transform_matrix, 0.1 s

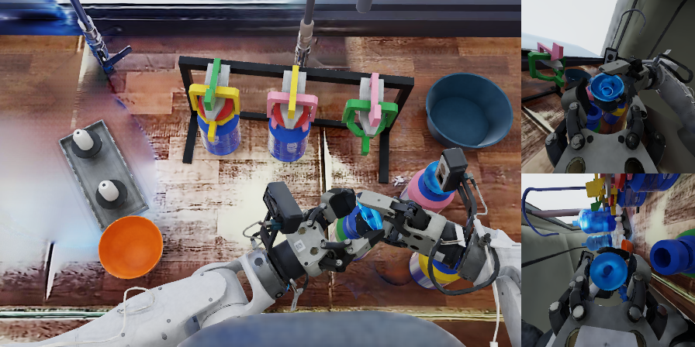R 395 -128 212, 47 86 -18, -9 -16 -98, 64. L 382 -130 216, 48 -85 24, -85 -37 38, 65. Camera 166 20 893, 38 0 -92, 0 -100 0
right matrix: 0.876 -0.094 0.472 0.395 -0.481 -0.158 0.862 -0.128 -0.007 -0.983 -0.183 0.212; gripper: 0.064
left matrix: 0.233 -0.848 0.476 0.382 0.381 -0.371 -0.847 -0.130 0.895 0.379 0.237 0.216; gripper: 0.065

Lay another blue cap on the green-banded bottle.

right matrix: 0.877 -0.093 0.472 0.395 -0.481 -0.157 0.862 -0.128 -0.006 -0.983 -0.183 0.212; gripper: 0.056
left matrix: 0.239 -0.845 0.479 0.383 0.381 -0.372 -0.847 -0.129 0.893 0.384 0.233 0.215; gripper: 0.085
